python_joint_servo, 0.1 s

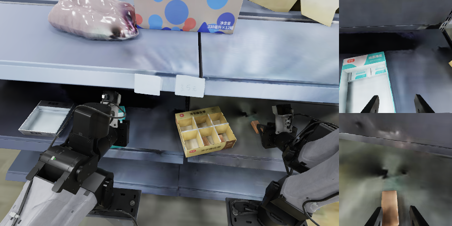R joints -32 85 7 42 -38 -27, 291 -284 37, 87 18 -46, 22 -98 3, 38. L joints -16 10 15 -39 -11 -7, 201 211 113, 83 -4 -55, -5 -100 0, 49. Camera -125 41 574, 64 3 -77, 8 -100 2
right.servo_j([-0.562, 1.481, 0.129, 0.739, -0.664, -0.468])
right.gripper.move(0.038)
left.servo_j([-0.278, 0.166, 0.263, -0.677, -0.185, -0.124])
left.gripper.move(0.049)

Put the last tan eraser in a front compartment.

right.servo_j([-0.568, 1.504, 0.139, 0.753, -0.722, -0.492])
right.gripper.move(0.039)
left.gripper.move(0.050)
